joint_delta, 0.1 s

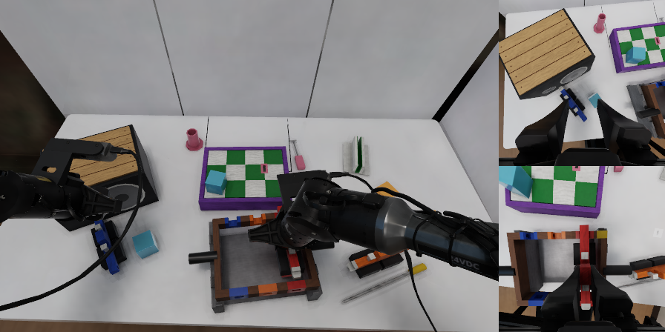R joints 52 91 -55 -16 48 54, 230 -89 113, 24 3 -97, 14 -99 0, 16. L joints -9 63 -43 4 45 -4, 263 272 182, 45 -6 -89, -13 -99 0, 49. Camera 3 -16 637, 61 1 -79, 1 -100 0

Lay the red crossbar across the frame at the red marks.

R501504505496493509484 L500500500500500500501
